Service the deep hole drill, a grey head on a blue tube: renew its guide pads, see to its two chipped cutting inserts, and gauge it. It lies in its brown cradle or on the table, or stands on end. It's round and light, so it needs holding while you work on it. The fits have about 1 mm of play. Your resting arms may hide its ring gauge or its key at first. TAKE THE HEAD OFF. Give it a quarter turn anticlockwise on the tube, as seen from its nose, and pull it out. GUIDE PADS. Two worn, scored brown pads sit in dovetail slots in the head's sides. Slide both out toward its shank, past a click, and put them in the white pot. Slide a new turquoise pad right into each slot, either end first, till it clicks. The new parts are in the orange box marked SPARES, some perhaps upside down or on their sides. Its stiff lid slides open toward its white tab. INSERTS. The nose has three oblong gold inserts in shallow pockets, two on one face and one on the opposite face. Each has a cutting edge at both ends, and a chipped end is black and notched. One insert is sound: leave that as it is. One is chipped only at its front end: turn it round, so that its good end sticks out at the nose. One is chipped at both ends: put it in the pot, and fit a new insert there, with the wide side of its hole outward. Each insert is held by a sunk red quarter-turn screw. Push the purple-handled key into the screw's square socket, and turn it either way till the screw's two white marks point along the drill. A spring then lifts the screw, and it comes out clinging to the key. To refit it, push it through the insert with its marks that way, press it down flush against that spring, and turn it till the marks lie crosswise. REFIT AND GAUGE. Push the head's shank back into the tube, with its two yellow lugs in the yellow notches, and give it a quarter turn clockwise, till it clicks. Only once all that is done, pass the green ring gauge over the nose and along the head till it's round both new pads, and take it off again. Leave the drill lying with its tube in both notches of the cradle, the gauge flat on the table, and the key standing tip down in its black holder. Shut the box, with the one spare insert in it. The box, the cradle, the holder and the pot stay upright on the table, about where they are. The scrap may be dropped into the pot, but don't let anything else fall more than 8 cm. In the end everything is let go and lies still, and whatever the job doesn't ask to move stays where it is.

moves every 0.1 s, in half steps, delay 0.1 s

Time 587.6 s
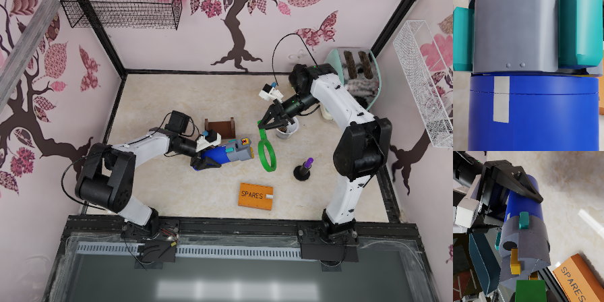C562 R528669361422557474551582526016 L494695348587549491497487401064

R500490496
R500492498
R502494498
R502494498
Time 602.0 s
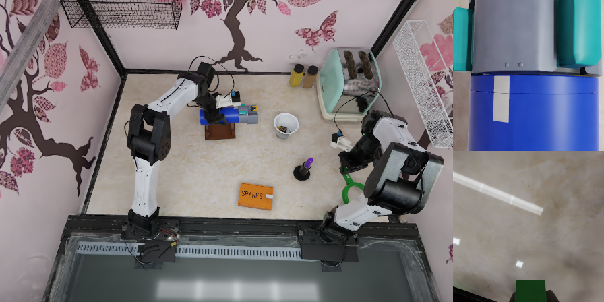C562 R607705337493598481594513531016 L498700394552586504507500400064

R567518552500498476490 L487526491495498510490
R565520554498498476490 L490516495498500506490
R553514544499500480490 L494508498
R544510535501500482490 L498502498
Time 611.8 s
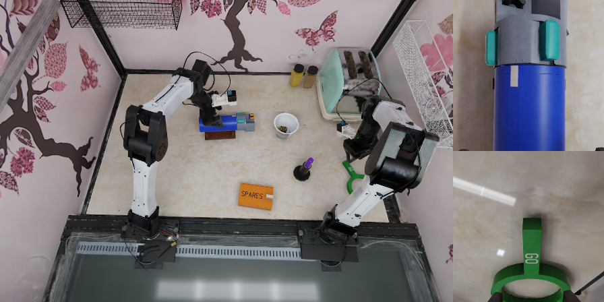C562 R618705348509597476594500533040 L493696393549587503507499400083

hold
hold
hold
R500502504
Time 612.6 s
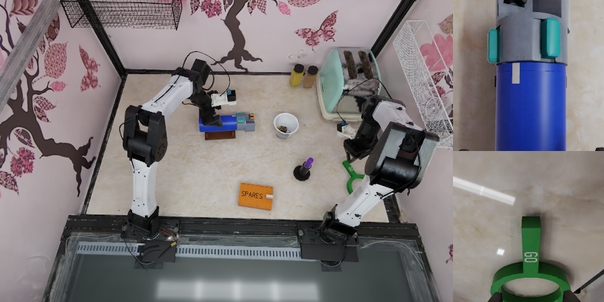C562 R618705348509597476594499533040 L493696393549587503507500400083

hold
hold
hold
hold
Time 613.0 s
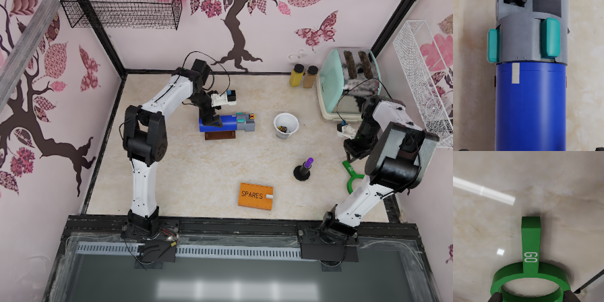C562 R618705348509597476594499533040 L493696393548587503507500400083

hold
hold
hold
hold
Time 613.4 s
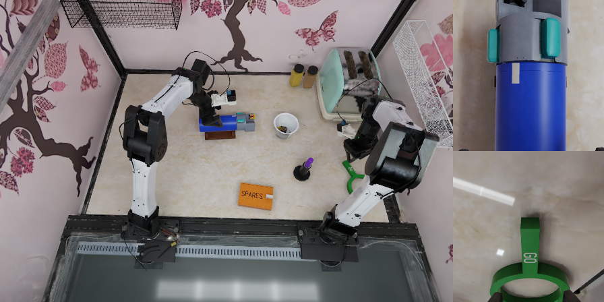C562 R618705349509597477594499533040 L493696393548587503507500400083

done
